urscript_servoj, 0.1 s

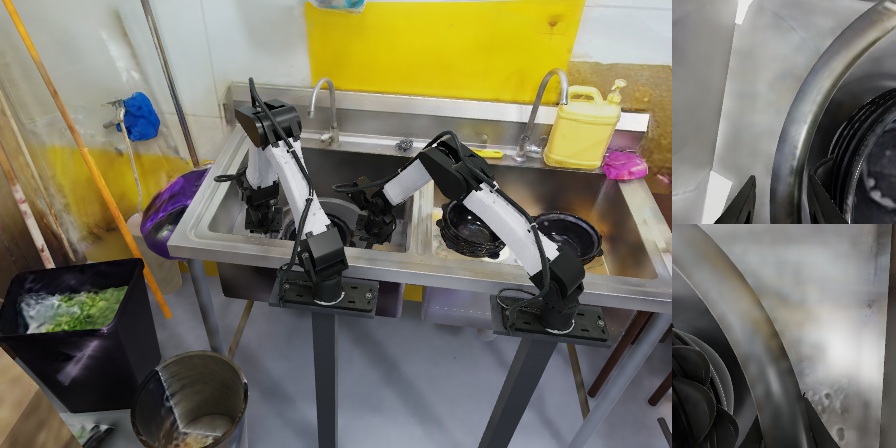R joints 52 157 102 -15 13 50, 364 170 94, 39 14 -91, 2 -99 -14, 21. L joints 40 133 55 10 14 29, 331 459 120, 43 5 -90, 15 -99 1, 35. Camera -698 103 1085, 74 12 -66, 15 -99 0
servoj([0.9023, 2.7393, 1.7883, -0.2621, 0.2311, 0.8667]) # right
rq_move(197) # right
servoj([0.7043, 2.3274, 0.9631, 0.1704, 0.2444, 0.4994]) # left
rq_move(157) # left

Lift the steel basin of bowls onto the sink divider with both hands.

servoj([0.9027, 2.7351, 1.7748, -0.2428, 0.2482, 0.8623]) # right
rq_move(255) # right
servoj([0.7090, 2.3654, 0.9448, 0.1991, 0.2233, 0.4935]) # left
rq_move(158) # left
